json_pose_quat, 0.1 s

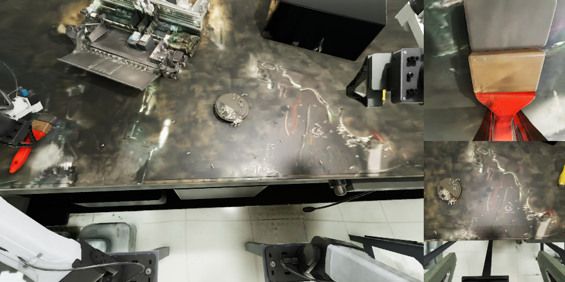R 271 -280 299, 45 -1 -89, -1 -100 1, 92. L 330 501 13, -1 0 -100, -27 -96 0, 25. Camera 69 11 568, 41 -4 -91, -4 -100 3
{"right": {"position": [0.271, -0.280, 0.299], "rotation": [0.005, 0.973, -0.003, 0.231], "gripper": 0.092}, "left": {"position": [0.330, 0.501, 0.013], "rotation": [0.000, 0.991, -0.136, -0.007], "gripper": 0.025}}

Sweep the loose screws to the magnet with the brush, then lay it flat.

{"left": {"position": [0.334, 0.502, 0.038], "rotation": [-0.003, 0.999, -0.037, 0.005], "gripper": 0.000}}
